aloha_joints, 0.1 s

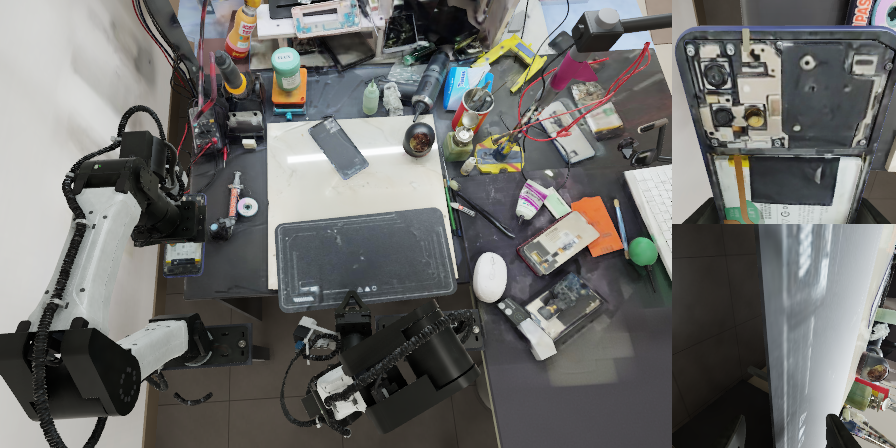R joints 116 105 31 -52 47 42, 65 -80 16, 83 -3 -55, 55 2 83, 47. L joints 0 73 57 -74 0 0, 196 230 131, -1 -1 -100, 0 -100 1, 75. Camera -44 -47 864, 32 -1 -95, -6 -100 -1
[0.001, 1.281, 1.002, -1.296, 0.005, 0.001, 0.79, 2.018, 1.828, 0.548, -0.910, 0.827, 0.732, 0.50]

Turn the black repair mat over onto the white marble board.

[0.001, 1.281, 1.002, -1.296, 0.005, 0.001, 0.60, 1.959, 1.814, 0.515, -0.829, 0.930, 0.659, 0.50]
